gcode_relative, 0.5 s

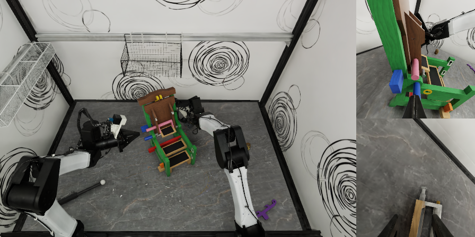R 594 -119 33, 64 22 -74, 62 -71 33, 42. L 385 116 174, 43 -89 -17, -86 -46 24, 3. Camera -125 -53 897, 64 -1 -77, -1 -100 1

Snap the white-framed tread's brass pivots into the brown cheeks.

T1 G91 G1 X4.5 Y1.5 Z-5.1 A0.0 B0.0 C0.0 S41.7
T2 G91 G1 X0.0 Y0.0 Z0.0 A0.0 B0.0 C0.0 S3.4
